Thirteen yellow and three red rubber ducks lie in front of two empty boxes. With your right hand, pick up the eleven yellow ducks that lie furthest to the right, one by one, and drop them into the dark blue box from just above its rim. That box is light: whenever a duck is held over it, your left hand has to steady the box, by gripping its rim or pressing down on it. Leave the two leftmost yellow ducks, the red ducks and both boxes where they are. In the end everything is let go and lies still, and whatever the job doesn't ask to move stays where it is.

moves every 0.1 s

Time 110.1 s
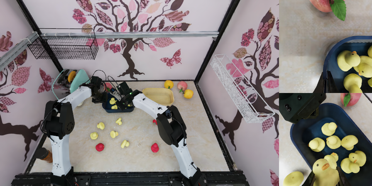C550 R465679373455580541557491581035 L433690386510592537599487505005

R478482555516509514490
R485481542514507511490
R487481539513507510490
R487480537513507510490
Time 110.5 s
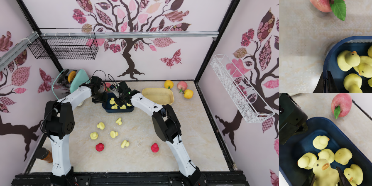C550 R461681383452573548562489578035 L433690386510592537599487505005

R485480539513507510490
R490482532511506508490
R493485528510505508490
R495484525510505507490
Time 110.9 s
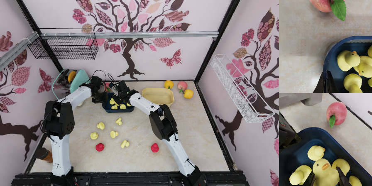C550 R458682389450569552564489576035 L433690386510592537599487505005

R494483525511505508490
R494483525510505507490
R494483524510505507490
R495482523510505507490
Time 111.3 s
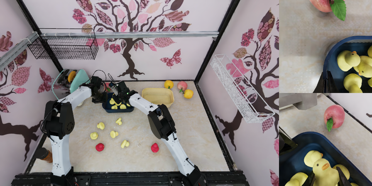C550 R456684392449566555566489574035 L433690386510592537599487505005

R496482522510505507490
R496482522510505506490
R497481520509504506490
R498480517508504505490
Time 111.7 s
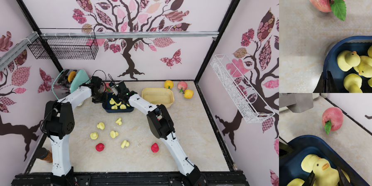C550 R455685394449565557567489573035 L433690386510592537599487505005

R499479515508504505490
R499479514508503505490
R499480514507503504490
R500480513507503504490
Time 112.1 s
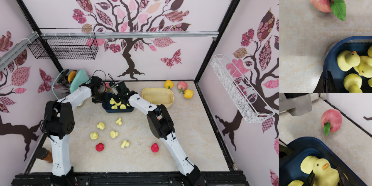C550 R455683395449563558568488572035 L433690386510592537599487505005

R500482512506503504490
R500488508505502503490
R500492504503501502490
R499495501
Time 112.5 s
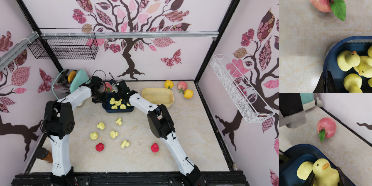C550 R455680398448558563570487570035 L433690386510592537599487505005

R500498499
hold
R500500498
R500500498
R500500498
R500500498
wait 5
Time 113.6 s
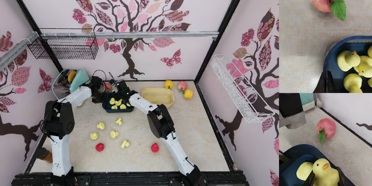C550 R455680399448558563570487570035 L433690386510592537599487505005

R500499499
hold
R500498499500500499537
R500499499500500499537
R501498499500500500531
R501497500
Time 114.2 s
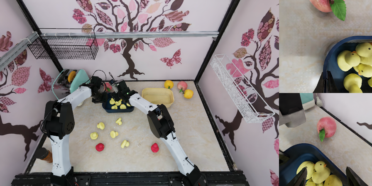C550 R455681398449559562570487570070 L433690386510592537599487505005

R500497500
R499495500
R499495501
R503491487499498498500
R506487473496496495500
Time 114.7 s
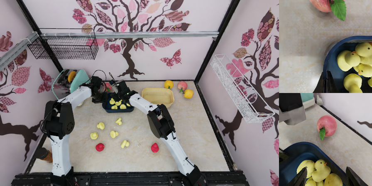C550 R456681397449561561570487571070 L433690386510592537599487505005

R510486461495494493500
R509484458495493492500
R507491453494491491500
R506500452493490490500
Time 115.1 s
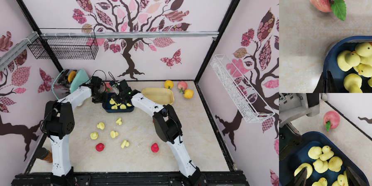C550 R460674385450566556566486574070 L433690386510592537599487505005

R508509450492490489500
R510511450491490489500
R510509451491490489500
R509506451492490490500
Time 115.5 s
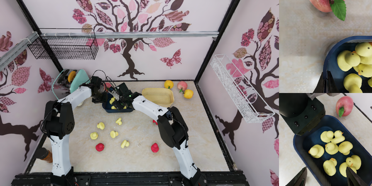C550 R464674371453575547559486580070 L433690386510592537599487505005

R509505451492490490500
R510507449491490490500
R510509449491490490500
R512510449491491489500
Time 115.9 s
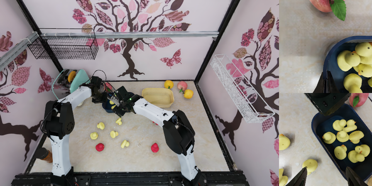C550 R467673357456581539552488585070 L433690386510592537599487505005

R512511449491491489500
R513511449490491489500
R514511449490491489500
R515512449490491488500
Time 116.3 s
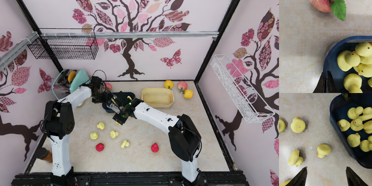C550 R470674342461587530545490589070 L433690386510592537599487505005

R515513449490490488500
R515514448490490488500
R516516449490490488500
R516517449490491488500
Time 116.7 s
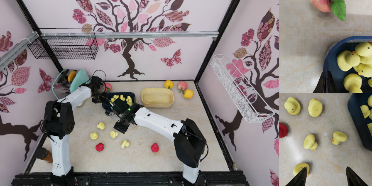C550 R473675328466592521537493593070 L433690386510592537599487505005

R512514463492493491500
R512515466492494492500
R512515470493494492500
R512516468493494492500
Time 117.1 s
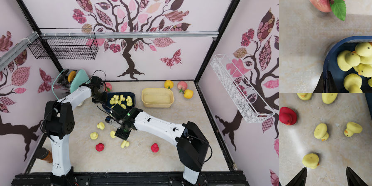C550 R476678319471595515532495595070 L433690386510592537599487505005

R508512474494495493500
R507513478494496494500
R507513482494497495500
R508514482494497495500
